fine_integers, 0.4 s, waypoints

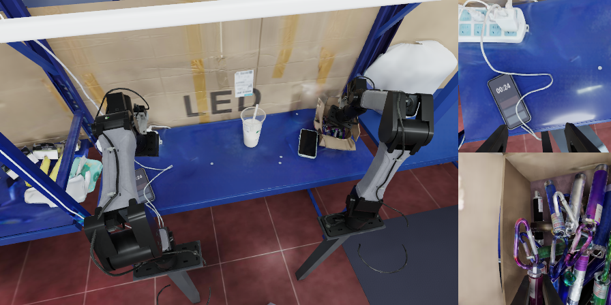R 396 -397 63, 44 9 -89, -45 -84 -31, 12. L 279 321 213, 46 -6 -89, -14 -99 -1, 58. Camera -248 159 815, 61 -12 -79, -19 -98 -1
39627,-39680,6278,-27554,7854,-6087,1207,27854,32083,21322,30167,-2196,7368,5835

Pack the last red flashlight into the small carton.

38882,-38847,5244,-27670,7810,-5653,0,27817,32081,21230,30172,-2193,7329,5934
